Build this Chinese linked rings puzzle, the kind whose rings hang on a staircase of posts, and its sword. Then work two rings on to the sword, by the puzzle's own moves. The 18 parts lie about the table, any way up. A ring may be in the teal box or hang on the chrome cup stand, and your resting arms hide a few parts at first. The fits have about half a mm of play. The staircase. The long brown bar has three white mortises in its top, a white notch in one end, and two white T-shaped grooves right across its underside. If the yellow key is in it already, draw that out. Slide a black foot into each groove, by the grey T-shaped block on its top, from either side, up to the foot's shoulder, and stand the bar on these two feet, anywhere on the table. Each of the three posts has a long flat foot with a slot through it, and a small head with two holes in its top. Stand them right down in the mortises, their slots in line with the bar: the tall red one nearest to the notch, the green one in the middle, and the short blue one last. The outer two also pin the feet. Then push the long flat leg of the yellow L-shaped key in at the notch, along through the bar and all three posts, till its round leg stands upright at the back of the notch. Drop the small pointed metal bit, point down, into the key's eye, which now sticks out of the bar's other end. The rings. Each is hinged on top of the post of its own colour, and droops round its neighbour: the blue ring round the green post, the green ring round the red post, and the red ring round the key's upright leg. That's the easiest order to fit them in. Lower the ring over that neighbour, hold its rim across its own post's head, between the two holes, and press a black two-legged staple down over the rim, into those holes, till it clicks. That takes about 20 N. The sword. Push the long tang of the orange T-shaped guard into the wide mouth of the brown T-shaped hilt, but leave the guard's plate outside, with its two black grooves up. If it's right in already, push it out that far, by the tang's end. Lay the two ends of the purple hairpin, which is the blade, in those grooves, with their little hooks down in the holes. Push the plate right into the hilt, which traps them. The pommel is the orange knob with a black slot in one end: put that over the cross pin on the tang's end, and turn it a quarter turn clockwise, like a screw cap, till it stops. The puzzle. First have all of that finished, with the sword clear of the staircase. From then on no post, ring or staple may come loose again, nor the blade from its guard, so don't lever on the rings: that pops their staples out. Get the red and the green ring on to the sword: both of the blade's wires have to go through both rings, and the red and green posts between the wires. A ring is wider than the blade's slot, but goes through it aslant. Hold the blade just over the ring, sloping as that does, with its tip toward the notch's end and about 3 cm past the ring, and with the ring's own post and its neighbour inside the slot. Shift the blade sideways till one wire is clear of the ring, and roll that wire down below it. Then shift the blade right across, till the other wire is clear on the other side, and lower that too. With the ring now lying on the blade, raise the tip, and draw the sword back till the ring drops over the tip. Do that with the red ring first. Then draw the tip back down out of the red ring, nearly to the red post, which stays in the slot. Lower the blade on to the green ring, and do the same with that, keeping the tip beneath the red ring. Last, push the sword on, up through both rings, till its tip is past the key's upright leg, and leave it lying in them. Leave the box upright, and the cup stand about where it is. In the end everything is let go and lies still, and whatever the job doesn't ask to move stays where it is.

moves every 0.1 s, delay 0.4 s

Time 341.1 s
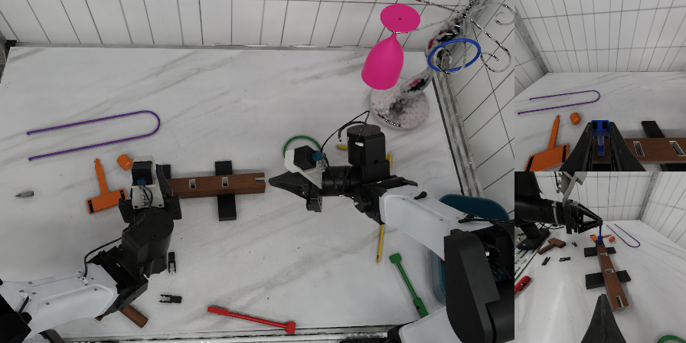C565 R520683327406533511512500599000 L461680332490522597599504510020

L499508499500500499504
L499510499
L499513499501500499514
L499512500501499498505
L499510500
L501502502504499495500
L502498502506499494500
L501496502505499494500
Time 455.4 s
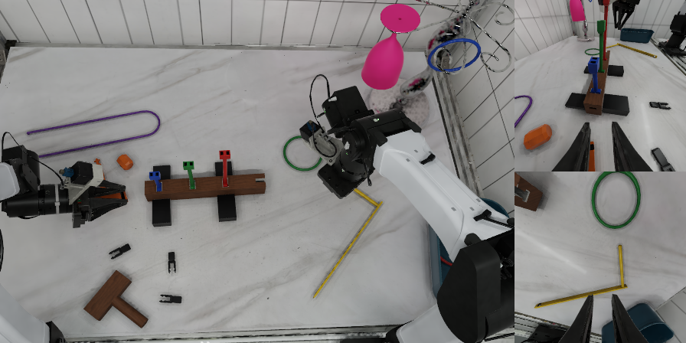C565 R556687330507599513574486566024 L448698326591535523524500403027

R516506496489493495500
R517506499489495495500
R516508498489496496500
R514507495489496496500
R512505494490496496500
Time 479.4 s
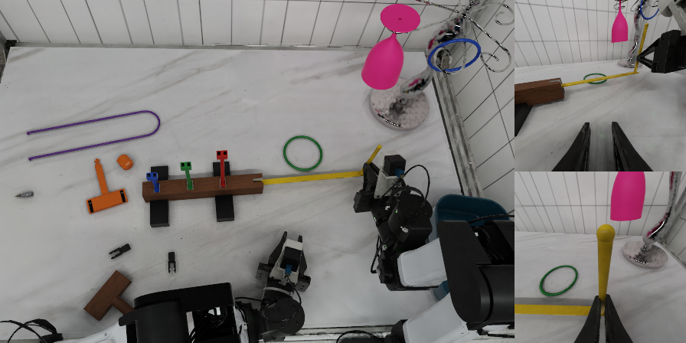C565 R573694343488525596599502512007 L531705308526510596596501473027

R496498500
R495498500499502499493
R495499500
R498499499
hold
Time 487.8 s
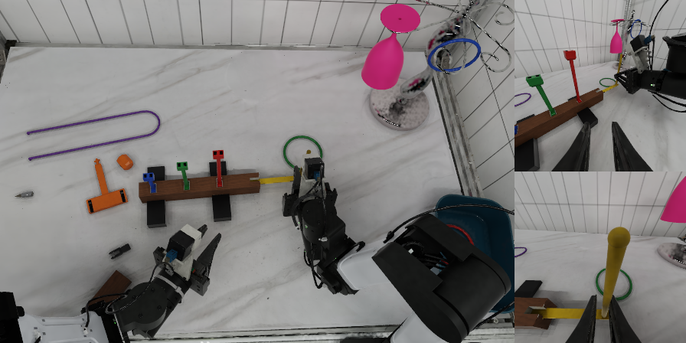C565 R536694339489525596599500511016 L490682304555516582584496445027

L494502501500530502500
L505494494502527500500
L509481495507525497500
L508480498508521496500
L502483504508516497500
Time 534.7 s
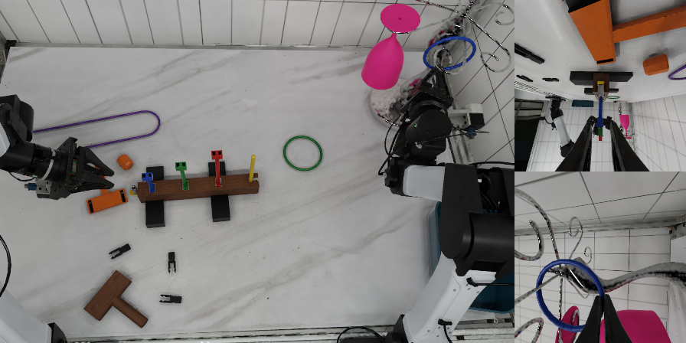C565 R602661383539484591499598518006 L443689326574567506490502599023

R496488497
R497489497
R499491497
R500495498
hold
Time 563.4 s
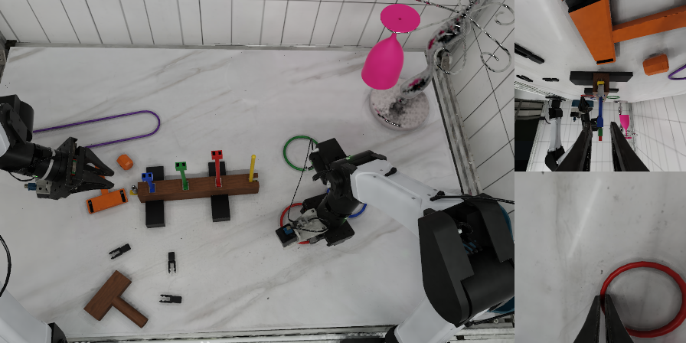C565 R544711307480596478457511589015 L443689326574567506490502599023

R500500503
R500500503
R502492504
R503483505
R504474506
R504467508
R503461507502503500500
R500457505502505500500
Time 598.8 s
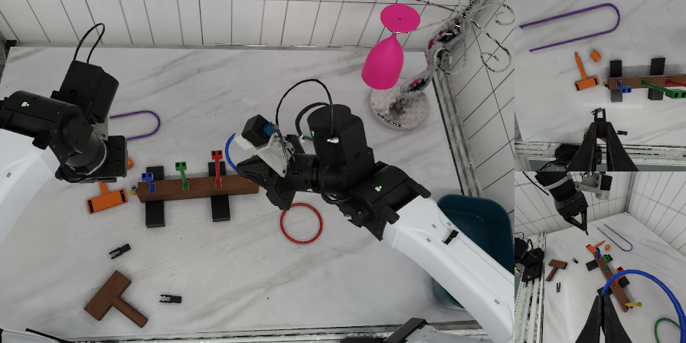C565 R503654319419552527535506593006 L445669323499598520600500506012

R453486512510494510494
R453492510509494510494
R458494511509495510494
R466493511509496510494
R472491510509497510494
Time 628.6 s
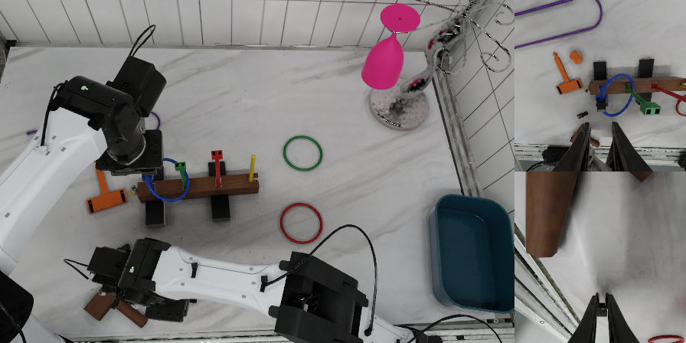C565 R478708276508600499512500599014 L458674328499599514600500506027

R525475496493518511490
R526474498492519512490
R526474499492521512490
R523477498493518511490
R524476499492519511490
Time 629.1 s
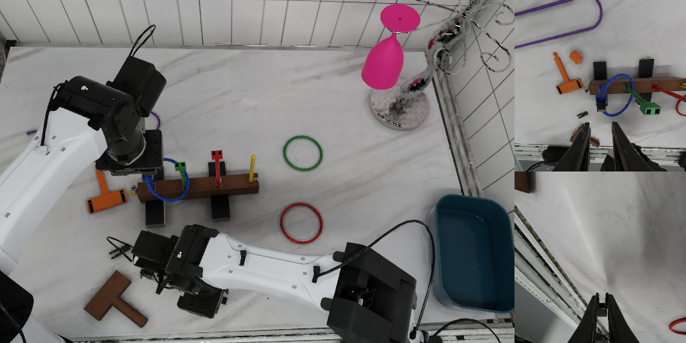C565 R494703276505599491532507595014 L458674328499599514600500506027

R526477499491520512490
R520479498493517510490
R521478501492518510490 L506492494504503501500
R521478503492520510490 L512484488508505502500
R527479503489522510490 L520476480513508502500
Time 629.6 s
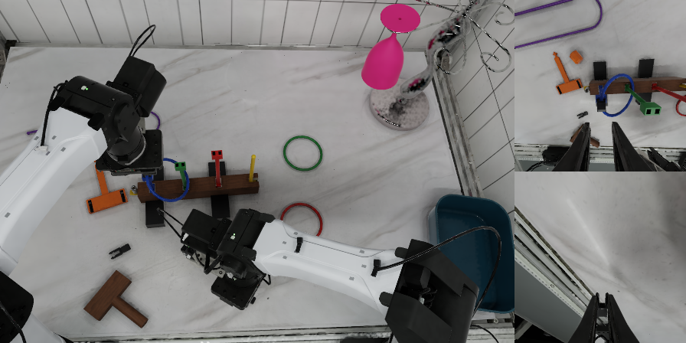C565 R508699278497598482552517584014 L458674328499599514600500506027

R528478507489524510490 L524470477516510502500
R516480502492517509490 L517477486513506501500
R512482501492515508490 L518481488514505502500
R511482503491516508490 L521485487516506503500
R510483502492515508490 L520488488515506502500
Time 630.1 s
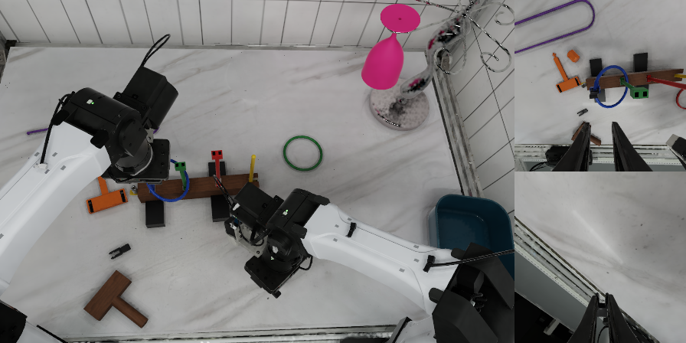C565 R520696282486596475571527565014 L462670323498598520600503498027

R511481507492518508490 L526483487518508501505
R509480509491519508490 L528481489521508501505
R505481506493515508490 L522486494517505501500
R502479512493517508490 L527488493519506501500
R499478517492519509490 L529489494521507501500
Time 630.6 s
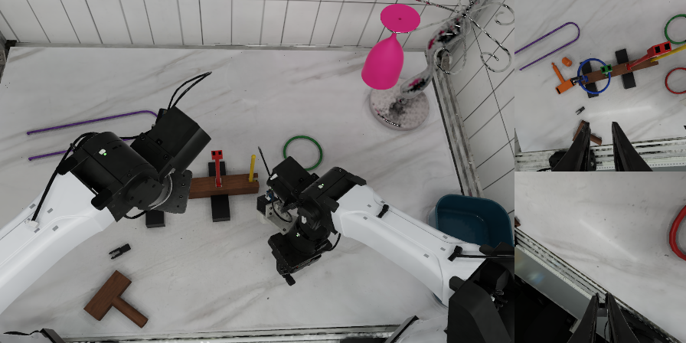C565 R527694288477593471583535544014 L471663314498593536598508484028

R496477525490523510490 L537493491524510501506
R497479530489525509490 L542493492526511500506
R493479530488525509490 L542496498527510499506
R490478531488525509490 L544498501527511499500
R487478532489525509490 L546502504527512499500
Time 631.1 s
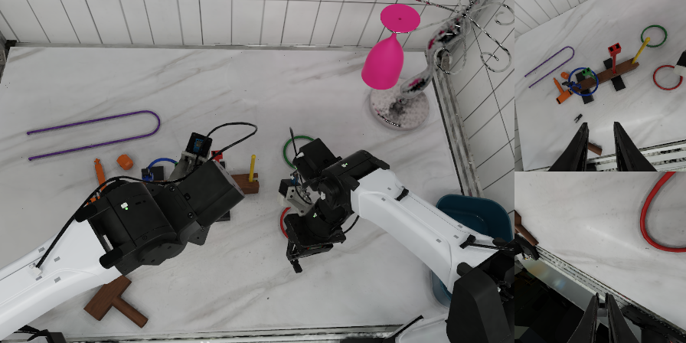C565 R531691294467589469589541521014 L481660307500584554594518471032

R486478533489525509490 L548506506527512499500
R488480522491519508490 L539504508521508498500
R488479523492519508490 L540507509520508498500
R487479523492518508490 L540507508520509498500
R487479524493518508490 L539509506519509498500
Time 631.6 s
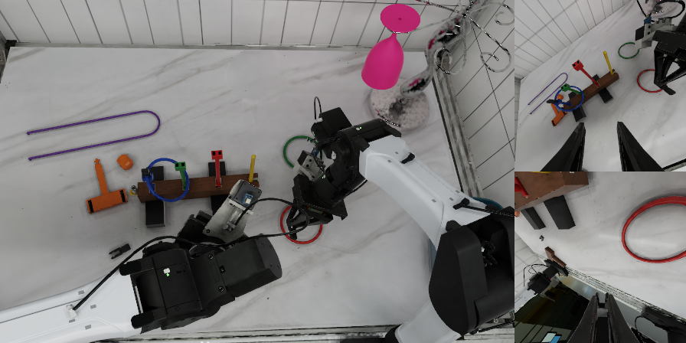C565 R530688309453583470588545487014 L496663303509567574586532460039

R490482516495513507490 L536510505516508498500
R492484507497508506490 L532505505514506497500
R493484503499504506490 L528502505512505496500
R494484502501503506490 L524503503510504496500
R494485501501502505490 L520503503508504496500
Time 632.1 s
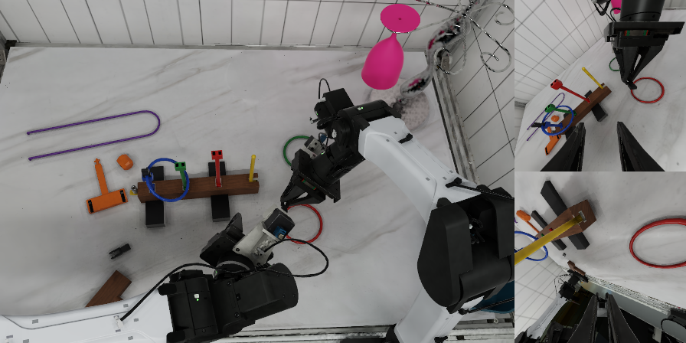C565 R527686319445579473582545464014 L507671304517551584578545457039

R495486501501502505490 L518503502507503497500
R496486501502501505490 L516503502506503497500
R497488501502501504490 L516504501506503497500
R498490501502500502490 L514505500505503498500
R499491501 L514505500505502498500
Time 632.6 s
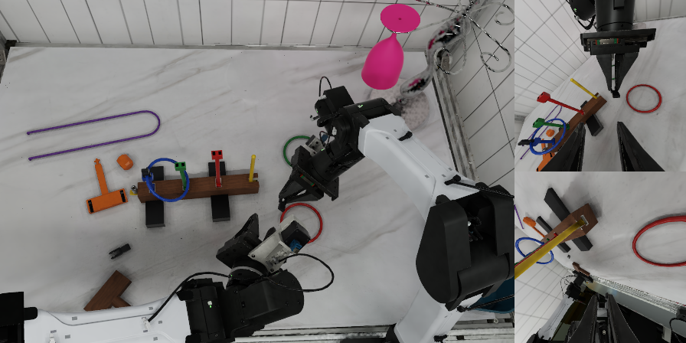C565 R526685320443578473580545459014 L514674305523542588575550457039

R500494501 L512502500504501498500
R501497498 L509501500503501497500
R501500498 L507500500502501497500
R501502498 L506501500
R501502499 L506500500
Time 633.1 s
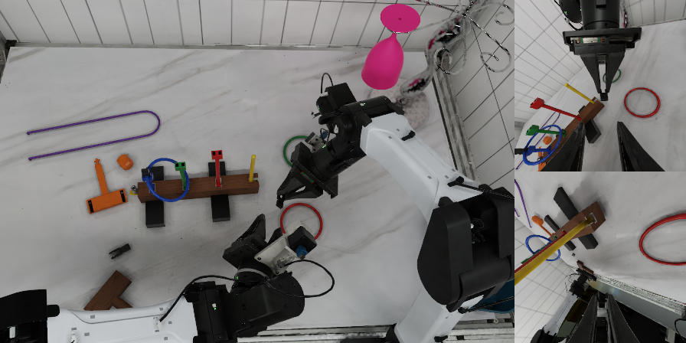C565 R525682321440576475577548459014 L517676306525538589573552457039

R500502499 L506501500
L505501500
L503502500
hold
hold
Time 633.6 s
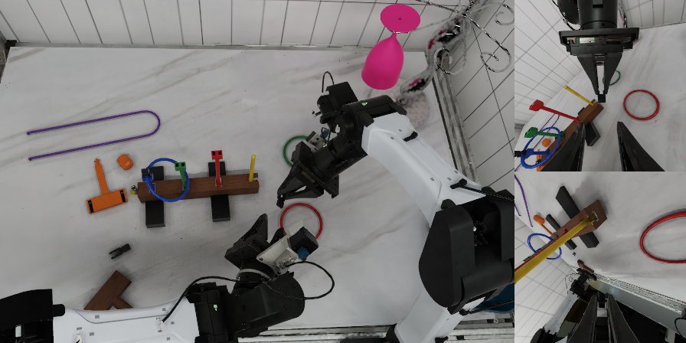C565 R525682320440576475577548459014 L518675306527536589574552457039

hold
hold
hold
hold
hold
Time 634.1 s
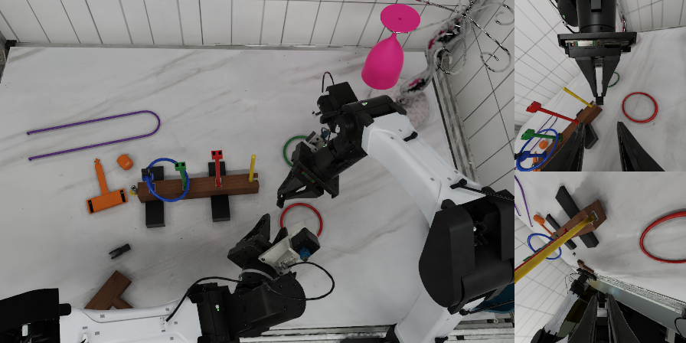C565 R525682320440576475577548459014 L519675306528535590575551457039

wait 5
L503504509501499501500
L505506516502499502500
L507506519
L508500521
L510493519502501496500
L513490516502502495500
L513489512501502494500
L513489511501502494500
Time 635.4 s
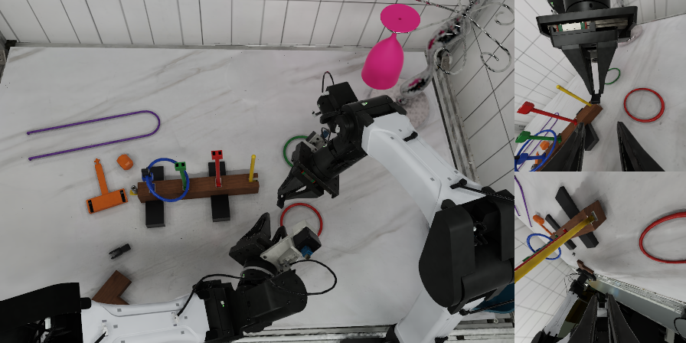C565 R526682320440576475578548459014 L519680309524536590572556458039

L512490511500502494500
L512491513500502495500
L512492513500502495500
L512491511500502495500
L511491508500502495500
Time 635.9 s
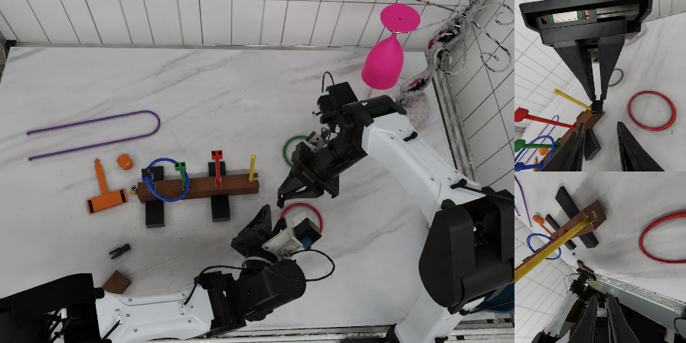C565 R526682320440576475578548459014 L520681313524535591572556459039

L510489506500501495500
L509489506501501495500
L508489505501501495500
L507491505500501496500
L506491504500501496500
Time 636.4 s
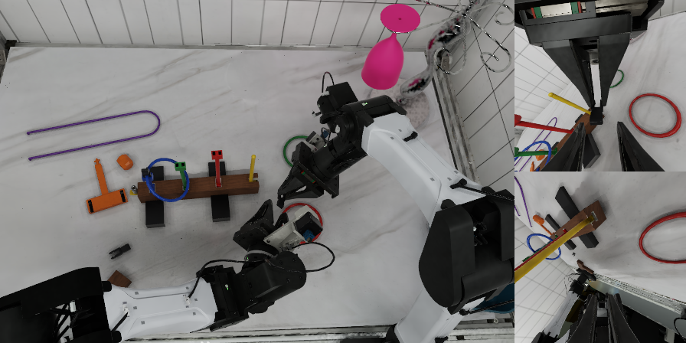C565 R526682320440576475578548459014 L521682316525535590572556459039

L505494503
L502498501
hold
hold
hold
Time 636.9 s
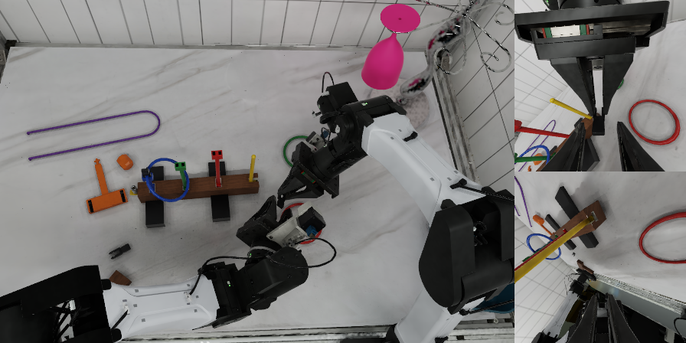C565 R526682320440576475578548459014 L523680317526533590573554459039

L499500500500500500466
L499500500500500501466
L499500500500500501484
L500501499500500500494
L500501499500500501494
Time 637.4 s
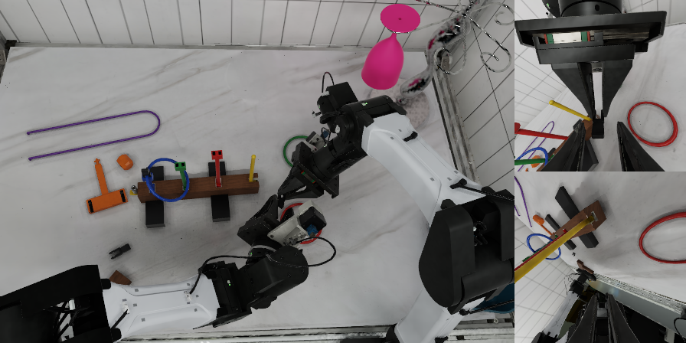C565 R526682320440576475578548459014 L523680317527533590574553458030

L500500499500500500494
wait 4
R500500500500500501518
R500500500500501501518
R500500500500500501515
hold
R499498500
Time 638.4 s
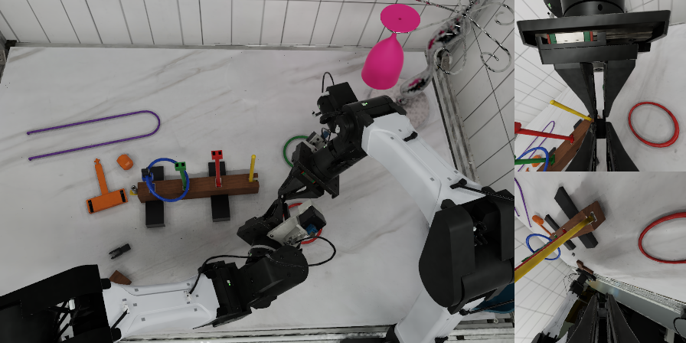C565 R526682320440576475578548459015 L523680317527533590574553459012

R499498500
hold
hold
R507490503
R514482505
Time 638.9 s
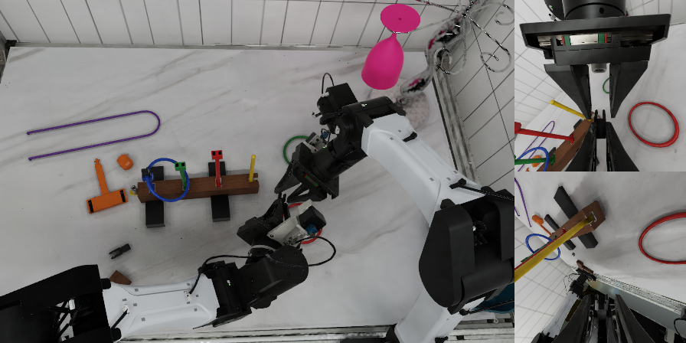C565 R526682320440576475578548459031 L523680317527533590574553459012

R520474507
R523471506
R516481500
R509491495497499499500
R504499493497499499500
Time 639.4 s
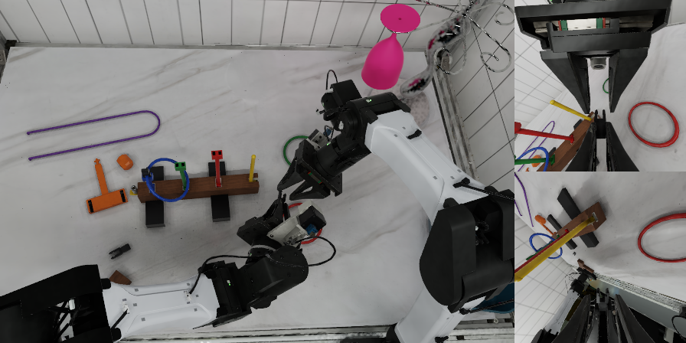C565 R528679322439576476577549459031 L523680317527533590574553459012

R502500495
R501500497
R501500497
R501500498
hold
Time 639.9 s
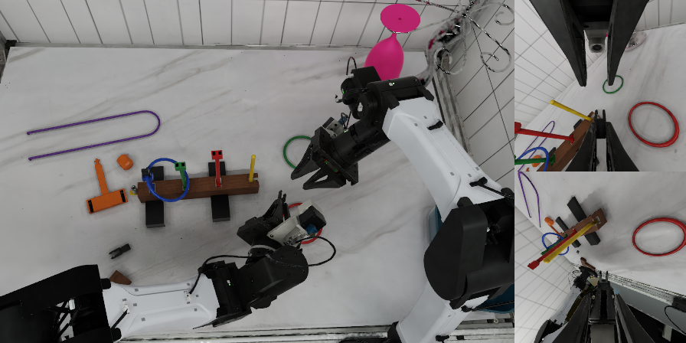C565 R532674324439575477577550459031 L523680317527533590574553459012

hold
hold
hold
R501501505506499497500 L485497497495497499490
R501503509512498494500 L471494494490493498490
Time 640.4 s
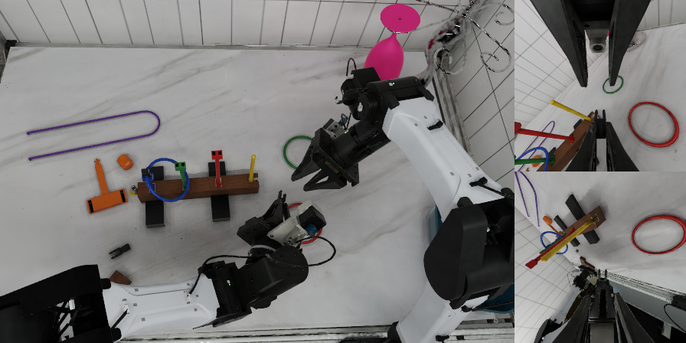C565 R532673323439575475577549459031 L523680317527533590574553459012

R502503511515498493500 L465491492489492497490
R501502513519498492500 L458487491487490495490
R502499514522498492500 L453491492485489496490
R502496515521498493500 L456499493485490499490
R502497517523498492500 L454501492483489499490
R502499519524498491500 L453501491481489499490
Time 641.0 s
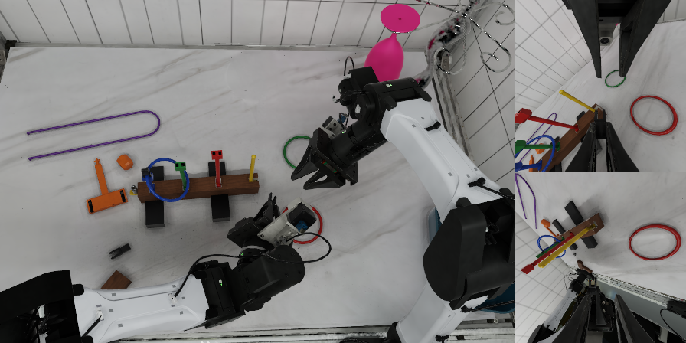C565 R533676324442579479580548463031 L517677315523539589577548459012

R502499516522499492500 L461499492484491499490
R502498520524498492496 L461491494483490496490
R502498524527498492500 L460489494482489495490
R501497521523498493500 L468491495485491496490
R501497522526498493500 L466490496484490496490
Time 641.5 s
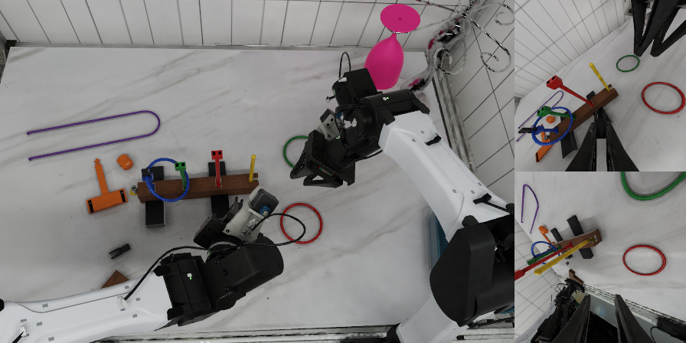C565 R533678327450587493585547476031 L501675312513553584585538463012

R501497526529498492500 L465492496482490496490
R502500527532497491500 L461489501479487496490
R501499531534497490500 L461486502478487495490
R500499534536497491494 L465486503477488494490
R500499536537497491494 L467489503476488495490
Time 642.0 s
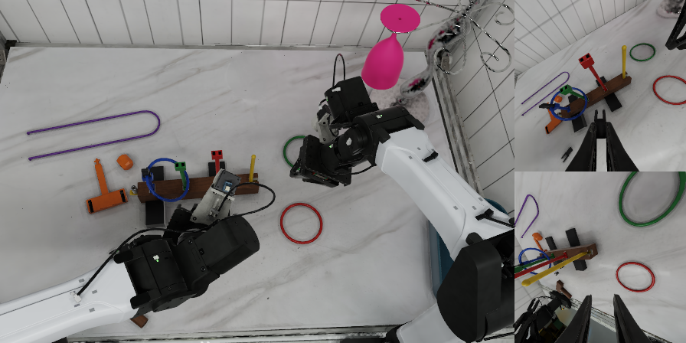C565 R533682330458590509590542488028 L488672312505567574591527469012

R500498537537497491495 L471491505475489495490
R499495539538497491500 L475495507474489496490
R498494541539498492500 L478498508473490496490
R498493540539498493500 L479497508474490496490
R497485536533499496500 L487499501480494497490
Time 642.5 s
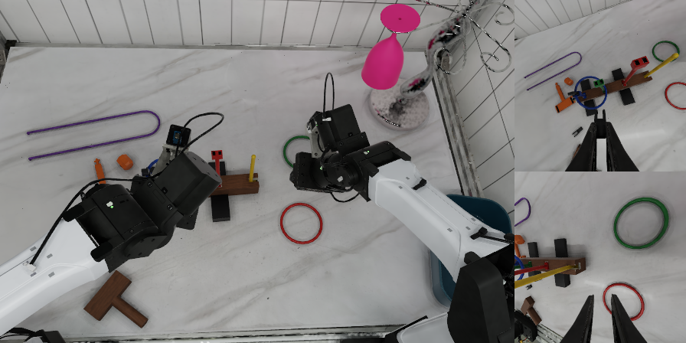C565 R534691333468589531595532506022 L473664317499582558598512484012

R497484535530499497500 L489499499482495497490
R496485533528500497500 L490499497482495497490
R497493527525500497500 L492497502483495497490
R497494521521500497500 L491498501486495498490
R497490521521500498500 L494501494489498499490
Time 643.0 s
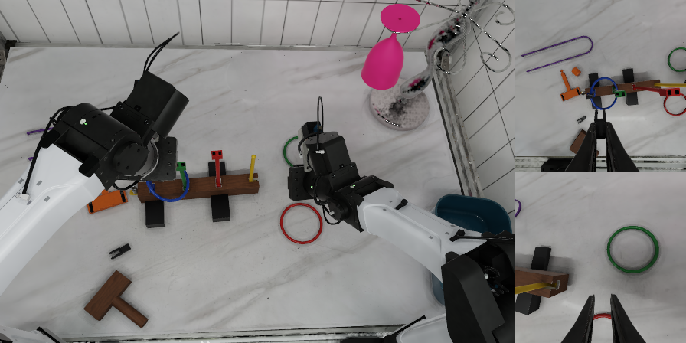C565 R535698339474579555596517520021 L464661325497593536600503499012

R497486521521500499500 L497502490492500500490
R497487520520501499500 L498502491494500500490
R498489518518501499500 L499501494496500500490
R497489517518501500500 L500501495496500499490
R498488516518501500500 L500501496497500499490
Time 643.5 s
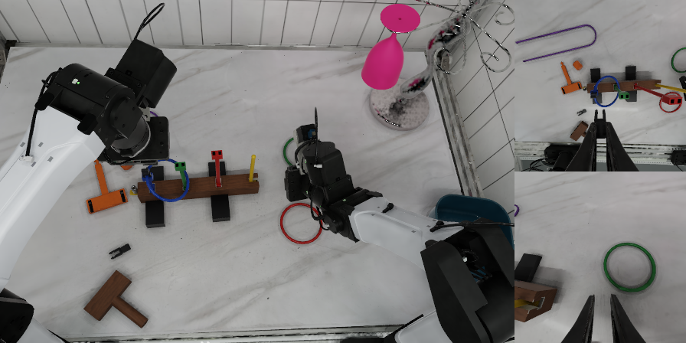C565 R535702344476570567596508526021 L462660327499597524600500505012

R498486514516501501500 L500501497
R497483513513501501500 L499501498
R497480512512502502500
R498481510510502503500
R498483509509502503500
